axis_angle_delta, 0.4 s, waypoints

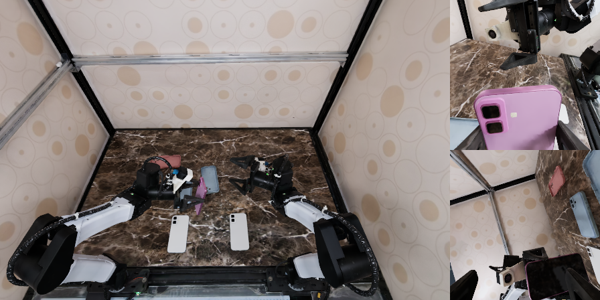R 320 -94 219, 43 89 -12, -31 2 -95, 94. L 251 32 187, 15 -95 -28, -97 -19 13, 71. Camera -133 -62 885, 64 0 -77, -1 -100 0

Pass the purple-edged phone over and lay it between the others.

right position: -0.3 -0.1 -0.8; rotation: -0.47 0.88 0.02 1.7; gripper: 9.5
left position: -1.7 0.1 -3.5; rotation: 0.56 0.54 0.64 31.2; gripper: 5.9
